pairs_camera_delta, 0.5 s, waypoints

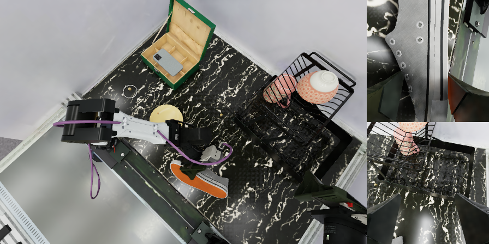R 334 147 392, 47 -71 52, 86 49 -11, 84. L 48 200 690, 45 81 39, -34 55 -76, 61. Camera 763, 0 -24 -97

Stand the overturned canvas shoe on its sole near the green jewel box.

R: position x=+0 y=+0 z=+0 | L: position x=+9 y=-31 z=-49 rotation rx=+12.7 ry=-4.2 rz=-9.5 grip=-24
